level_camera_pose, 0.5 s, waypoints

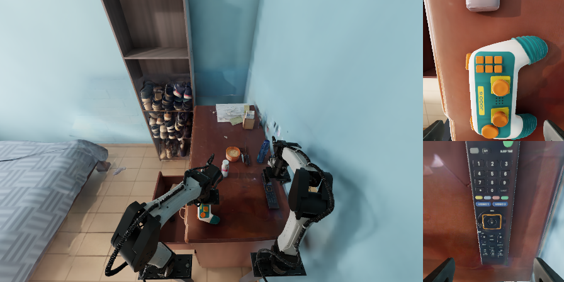R 319 750 427, 0 100 -9, 100 0 -3, 75. L -39 743 329, 0 99 17, 100 -1 3, 94. Camera 839, 0 72 70, 100 0 0
R580687357500600491600500497075 L490686332500599517600499503094

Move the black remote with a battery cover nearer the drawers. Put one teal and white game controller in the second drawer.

R580690360501600496600499498074 L492688335503598521600497502094
